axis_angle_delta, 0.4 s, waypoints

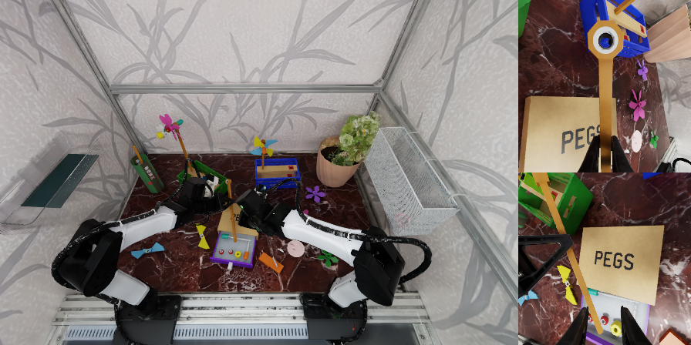R 258 -18 162, 50 35 -79, -3 -91 -42, 30. L 339 56 139, 48 -66 -58, -14 -71 69, 8. Camera -134 -61 878, 65 0 -76, -1 -100 0

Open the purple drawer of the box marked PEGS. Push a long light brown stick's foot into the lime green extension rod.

right position: 6.0 0.0 4.0; rotation: 0.31 -0.21 0.93 16.3; gripper: 3.6
left position: 0.8 -2.4 1.4; rotation: -0.60 -0.59 -0.55 7.2; gripper: 0.0
